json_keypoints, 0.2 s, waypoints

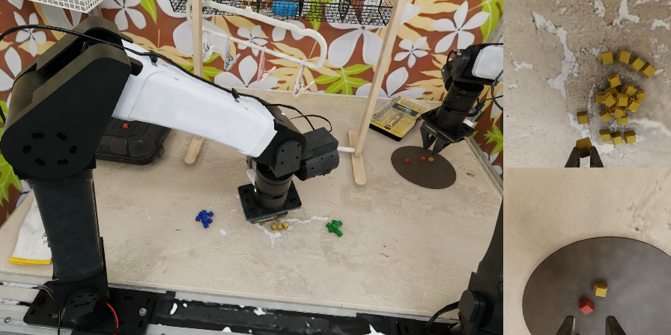R 457 -388 42, 7 -7 -99, -86 -52 -2, 23. L 195 29 45, 21 4 -98, 36 -93 4, 9. Camera -162 38 539, 70 4 -71, 9 -100 3
{"right": {"points": [448.8, -379.2, 161.2, 475.4, -377.1, 42.2, 438.6, -399.4, 41.4]}, "left": {"points": [169.2, 24.3, 162.2, 200.0, 15.3, 45.7, 189.7, 42.3, 44.4]}}

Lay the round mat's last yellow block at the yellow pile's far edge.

{"right": {"points": [447.9, -384.7, 160.3, 475.0, -385.2, 41.4, 437.4, -407.2, 40.9]}, "left": {"points": [166.9, 19.0, 159.2, 196.3, 15.2, 42.4, 188.7, 36.0, 41.9]}}
